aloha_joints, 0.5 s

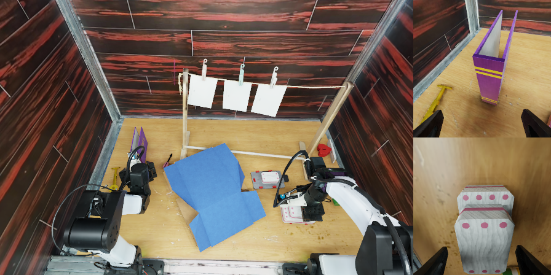R joints 3 78 50 -62 1 -86, 213 -304 81, 0 -1 -100, 100 -6 0, 82. L joints -1 91 23 41 -26 -8, 376 367 87, 82 41 -41, 42 -91 -7, 91. Camera -101 53 893, 63 2 -78, 3 -100 0
[-0.016, 1.580, 0.398, 0.715, -0.452, -0.143, 1.00, 0.059, 1.365, 0.881, -1.076, 0.011, -1.500, 0.90]

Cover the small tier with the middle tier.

[-0.016, 1.580, 0.398, 0.715, -0.452, -0.143, 1.00, 0.057, 1.387, 0.824, -0.983, 0.009, -1.504, 0.90]
